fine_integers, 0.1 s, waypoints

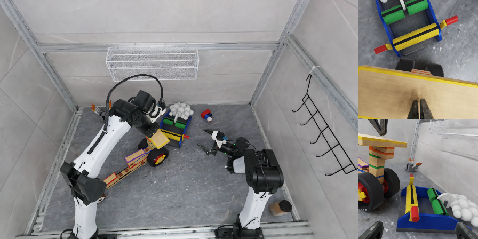R 405 -182 150, 47 88 4, 86 -47 21, 79. L 398 52 237, 31 -26 -91, -66 -75 -1, 2. Camera -67 -30 912, 61 -4 -79, -5 -100 2
40550,-18195,15045,-14688,-11073,-17289,7934,39780,5213,23716,27575,-10495,5899,249

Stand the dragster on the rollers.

40547,-18199,15082,-14672,-11080,-17299,8056,37561,8386,25275,27449,-10423,6245,4378
